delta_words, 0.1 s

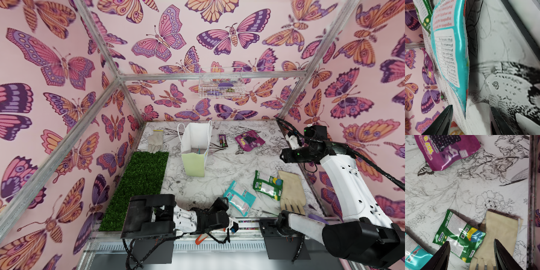R 418 585 333, 0 91 41, 100 -1 1, 50. L 108 767 166, 56 57 60, -41 82 -40, 44. Camera 797, -1 77 63, 100 1 0

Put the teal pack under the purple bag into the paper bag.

R right 0 close 1 L right 20 up 5 away 14 tipright 2 open 1
